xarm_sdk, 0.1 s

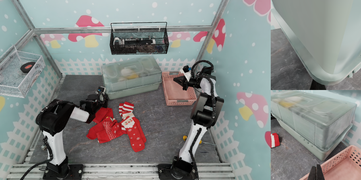R 504 -348 205, 49 81 -31, 85 -52 0, 0. L 471 130 68, 88 -31 -36, -33 -94 0, 0. Camera -120 -78 881, 62 0 -78, 0 -100 0
right.set_servo_cartesian([504.3, -348.3, 205.1, -179.2, -71.9, 57.8])
right.set_gripper_position(0)
left.set_servo_cartesian([470.9, 129.6, 68.4, -179.7, -68.9, -19.6])
left.set_gripper_position(0)

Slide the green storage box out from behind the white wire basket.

right.set_servo_cartesian([529.6, -340.0, 198.7, -179.2, -73.3, 56.6])
left.set_servo_cartesian([467.3, 161.3, 69.7, -185.2, -69.2, -13.5])
left.set_gripper_position(135)
